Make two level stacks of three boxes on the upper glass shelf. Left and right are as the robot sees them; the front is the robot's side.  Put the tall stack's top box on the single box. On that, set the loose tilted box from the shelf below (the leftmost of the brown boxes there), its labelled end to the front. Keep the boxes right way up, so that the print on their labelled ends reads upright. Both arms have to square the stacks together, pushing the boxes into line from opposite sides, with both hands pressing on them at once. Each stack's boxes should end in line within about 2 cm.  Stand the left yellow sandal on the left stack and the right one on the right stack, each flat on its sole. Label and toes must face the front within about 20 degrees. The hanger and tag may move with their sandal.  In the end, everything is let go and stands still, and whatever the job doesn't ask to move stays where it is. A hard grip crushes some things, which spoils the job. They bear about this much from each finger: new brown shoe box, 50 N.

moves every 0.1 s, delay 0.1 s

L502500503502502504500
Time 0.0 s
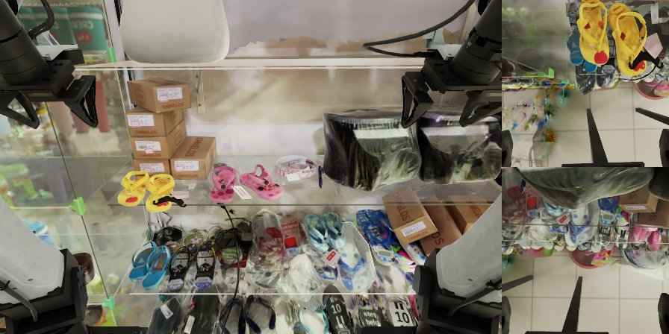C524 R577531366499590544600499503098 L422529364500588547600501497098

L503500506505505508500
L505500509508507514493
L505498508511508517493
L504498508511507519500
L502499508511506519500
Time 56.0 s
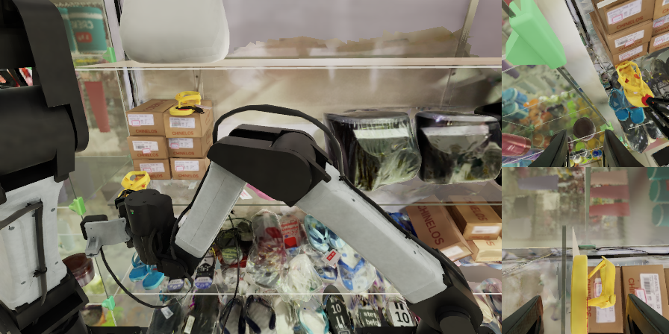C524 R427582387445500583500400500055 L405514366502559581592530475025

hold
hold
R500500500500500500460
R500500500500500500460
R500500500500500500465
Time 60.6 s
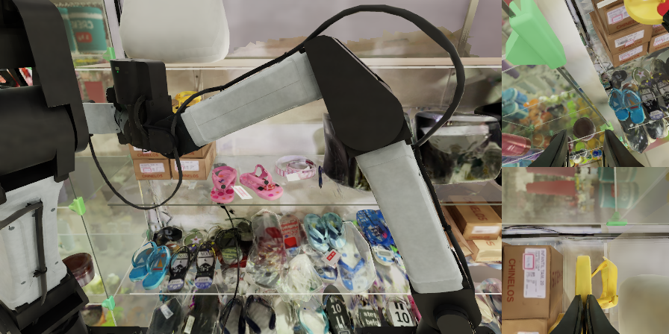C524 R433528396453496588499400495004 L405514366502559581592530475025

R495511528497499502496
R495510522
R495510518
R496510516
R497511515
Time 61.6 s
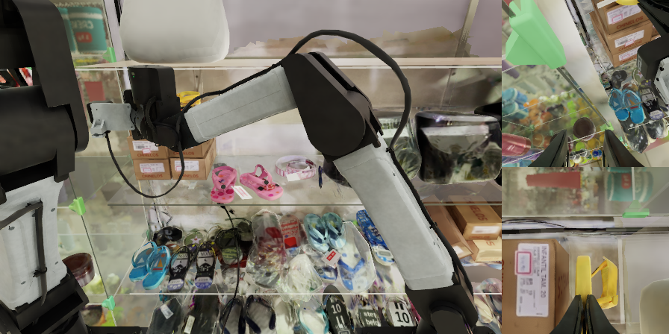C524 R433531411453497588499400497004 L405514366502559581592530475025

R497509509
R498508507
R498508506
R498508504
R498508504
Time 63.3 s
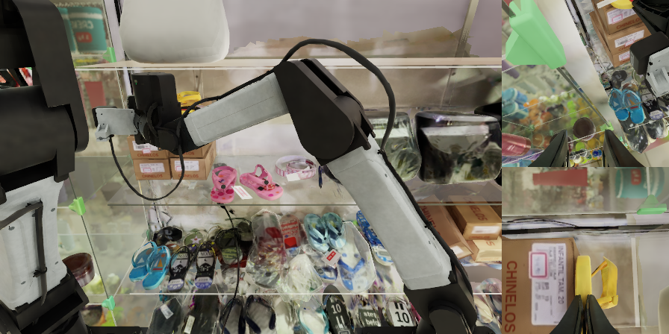C524 R432536415453500588501400500004 L405514366502559581592530475025

R501499500500501501538
R501499500500501500522
hold
hold
hold
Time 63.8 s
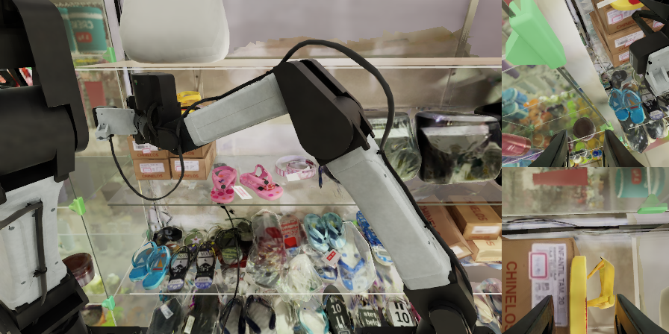C524 R432535415453499588501400500041 L405514366502559581592530475025

R502499496500500500515
R503497492500500500515
R507497479500500500507
R512498468
R520496460
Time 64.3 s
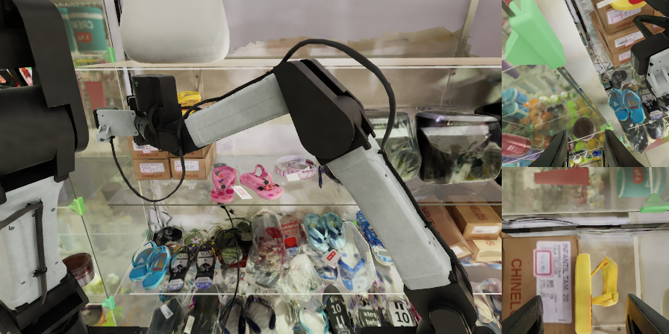C524 R433537414454500589500400500055 L405514366502559581592530475025

R525489456
R533487460
R538490465
R541495471500502502500
R543498474
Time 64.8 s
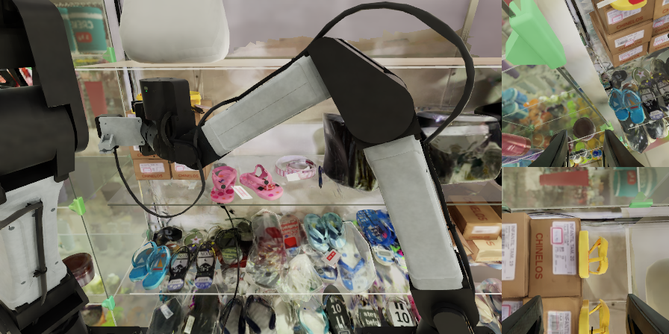C524 R442536399453500588501400500055 L405514366502559581592530475025

R545499479499501502500
R547499482498501503500
R548498486498501504500
R548499489498501504500
R548500491498500504500
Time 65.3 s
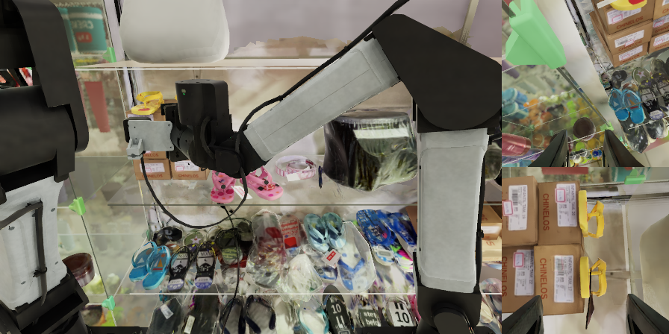C524 R459536392454500589503400502055 L405514366502559581592530475025

R549502493498500504500
R547502492498499505500
R546503491498498505500
R545504490498497504500
R543504490498497504500
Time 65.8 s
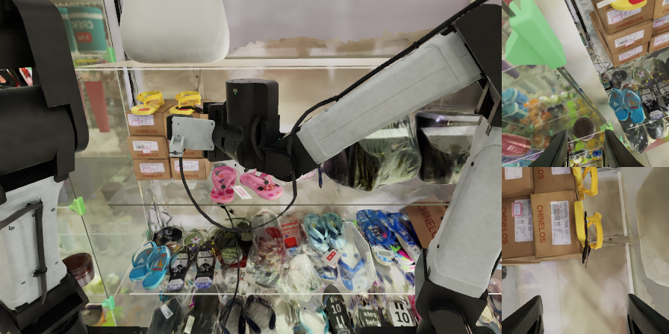C524 R478536390456500590508400504055 L405514366502559581592530475025

R529504491499497503500
R524508491498497502500
R523512492497497500500
R525511492498497500500
R521508492499497501500
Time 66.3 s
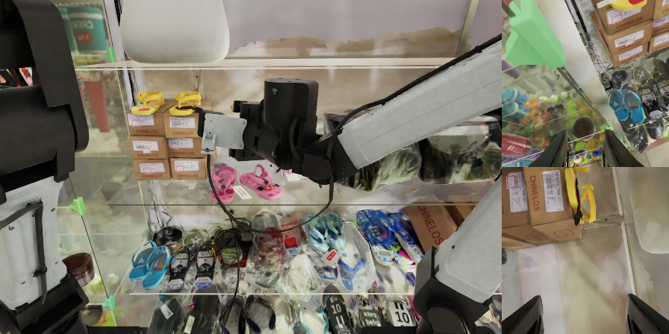C524 R490535389456499590513401505055 L405514366502559581592530475025

R517509492498497500500
R514511493498497499500
R513510493
R512511494
R512512494498498499500
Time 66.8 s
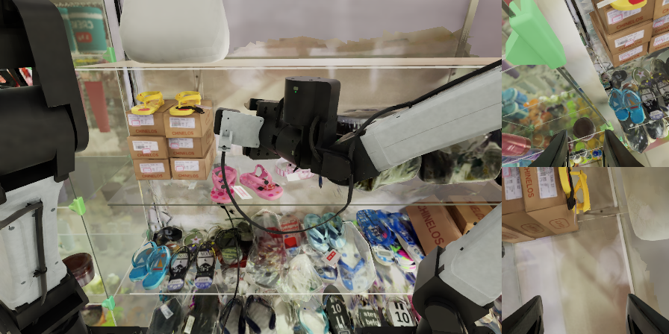C524 R496534388455498589515401505055 L405514366502559581592530475025

R512512494
R511512494
R508512494
R505512495
R504512495
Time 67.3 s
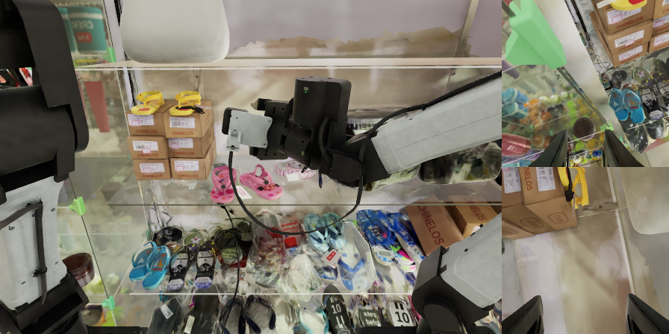C524 R499534388455498589516401506055 L405514366502559581592530475025

R504512495
R504512495
R504512495
R503509497
R501505498
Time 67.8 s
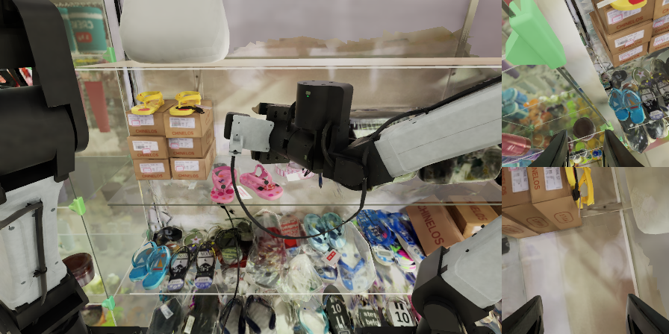C524 R500536387454499589515401507055 L405514366502559581592530475025

R501503499
hold
hold
hold
hold
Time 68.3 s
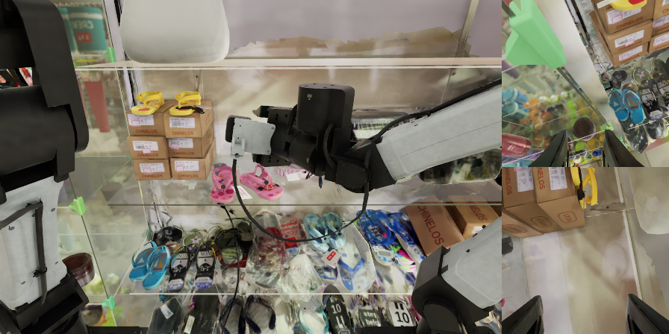C524 R500537386454500589514401507055 L405514366502559581592530475025

hold
hold
hold
hold
hold
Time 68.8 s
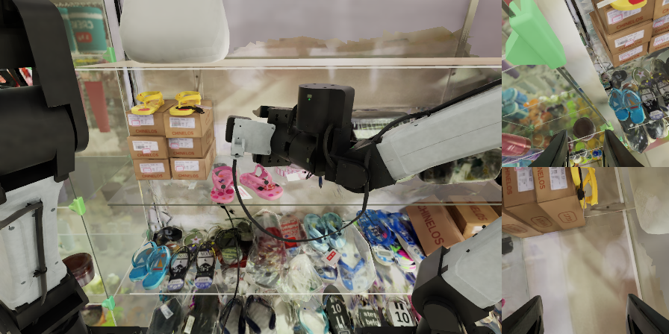C524 R500537386454500589514401507055 L405514366502559581592530475025

hold
hold
hold
hold
hold
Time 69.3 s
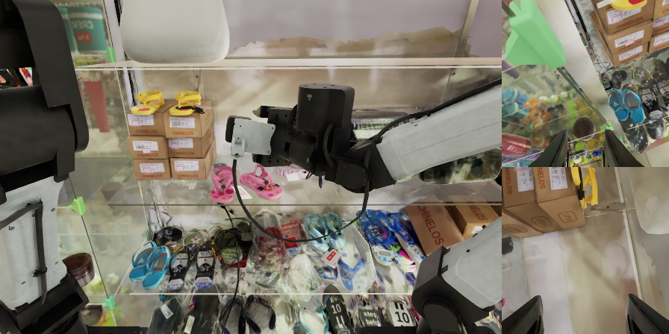C524 R500537386454500589514401507055 L405514366502559581592530475025

done
